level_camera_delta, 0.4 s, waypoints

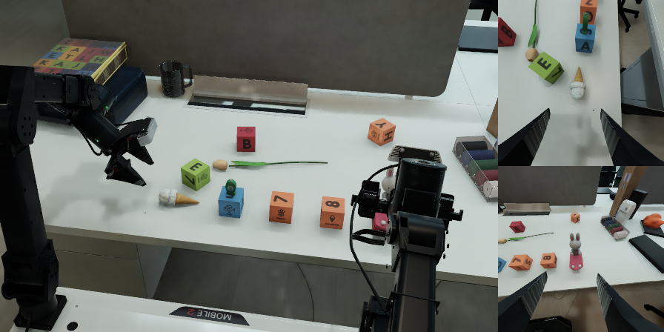R 268 565 636, 22 47 85, 97 1 -26, 74. L -236 671 849, 62 78 -4, -6 0 -100, 72. Camera 762, 0 61 79, 100 0 0

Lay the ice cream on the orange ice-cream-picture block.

R498501502501499500501 L506501497499502498499
